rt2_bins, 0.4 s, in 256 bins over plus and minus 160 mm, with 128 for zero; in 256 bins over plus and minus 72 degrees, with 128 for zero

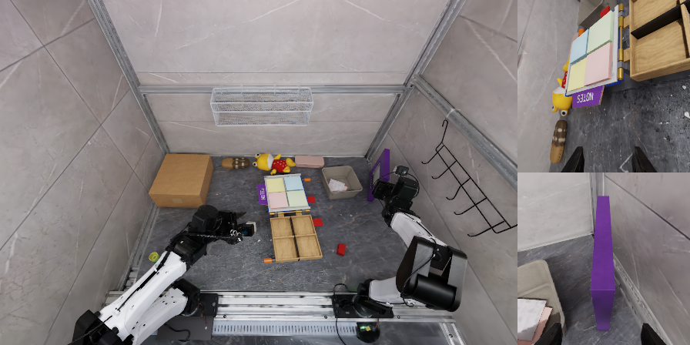R 406 -470 190, 84 -34 -41, -38 -93 0, 60. L 244 117 196, 59 -65 -48, -70 -11 -71, 37. Camera -122 54 892, 65 1 -76, 1 -100 0

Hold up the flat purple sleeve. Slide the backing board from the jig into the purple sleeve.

0 128 128 128 128 128 128 92 204 147 92 132 92 110 158
